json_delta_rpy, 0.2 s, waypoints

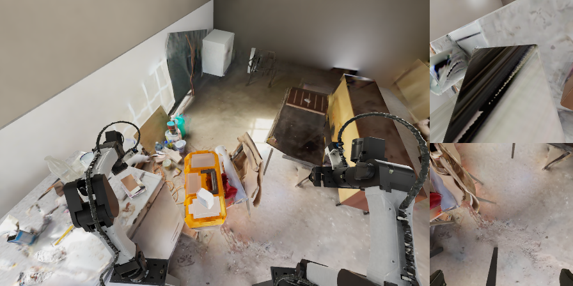R 278 -356 318, 48 -1 -88, 1 -100 1, 93. L 388 534 136, 18 51 -84, -53 -67 -52, 56. Camera -59 24 865, 66 3 -75, 5 -100 1

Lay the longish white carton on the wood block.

{"right": {"position": {"x": 0.0, "y": 0.1, "z": 0.0}}, "left": {"position": {"x": 0.8, "y": -8.8, "z": 45.5}, "rotation": {"roll": 0.1, "pitch": -20.2, "yaw": 13.8}, "grip": 0.16}}
